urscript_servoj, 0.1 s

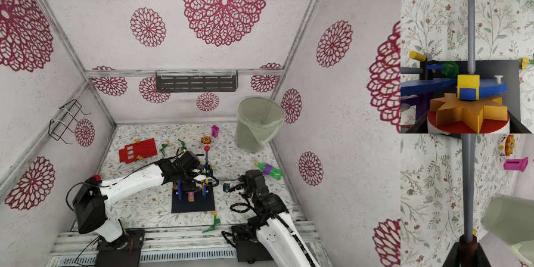R joints 15 32 30 -45 7 -80, 209 -272 151, 71 5 -70, 70 2 71, 17. L joints -55 96 74 -38 9 33, 210 -52 151, 15 -49 -86, -99 -1 -17, 72. Camera -116 -46 884, 65 -3 -76, -4 -100 0
servoj([0.2563, 0.5576, 0.5174, -0.7768, 0.1296, -1.3921]) # right
rq_move(210) # right
servoj([-0.9672, 1.6733, 1.2862, -0.6673, 0.1604, 0.5825]) # left
rq_move(62) # left

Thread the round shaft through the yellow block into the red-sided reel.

servoj([0.3099, 0.5841, 0.5209, -0.7707, 0.1664, -1.3336]) # right
rq_move(219) # right
servoj([-0.9723, 1.6805, 1.2945, -0.6637, 0.1657, 0.5753]) # left
rq_move(72) # left
